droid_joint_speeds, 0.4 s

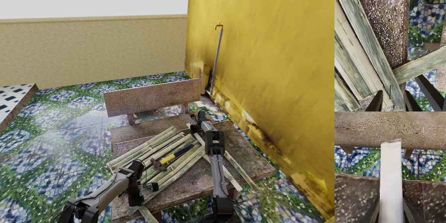R joints -16 151 131 -33 -13 -17, 630 -400 19, 62 5 -78, 8 -100 0, 33. L joints -36 79 50 -56 11 55, 174 99 69, -3 -20 -98, -100 3 2, 32. Camera -226 77 901, 78 -23 -59, -29 -96 0

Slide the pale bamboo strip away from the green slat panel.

[-0.05, 0.10, 0.20, -0.12, -0.04, -0.06, 1.00, -0.14, 0.14, 0.09, -0.08, -0.18, -0.13, 0.71]
